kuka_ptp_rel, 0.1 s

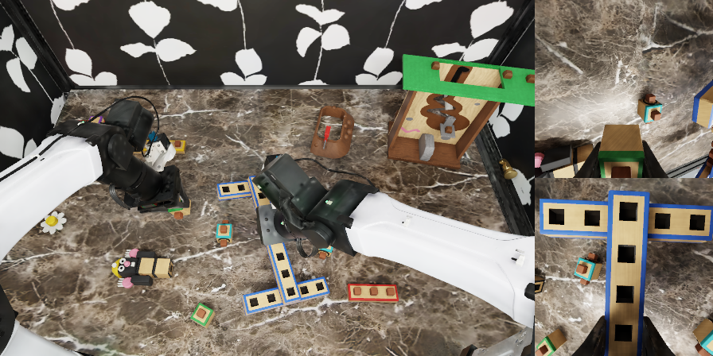R joints 49 97 67 -31 2 35, 274 3 108, 34 34 -87, 28 -93 -26, 31. L joints -11 96 71 -55 18 -14, 316 188 108, 9 -33 -94, 2 -94 34, 31. Camera 1 5 712, 53 1 -85, 0 -100 -1

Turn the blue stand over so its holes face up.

R: PTP_REL {A1 0.68, A2 1.48, A3 1.41, A4 -1.45, A5 1.74, A6 0.15}
R: GRIP(0.0)
L: PTP_REL {A1 -0.36, A2 1.78, A3 1.29, A4 -0.62, A5 -2.62, A6 -0.11}
L: GRIP(0.0)
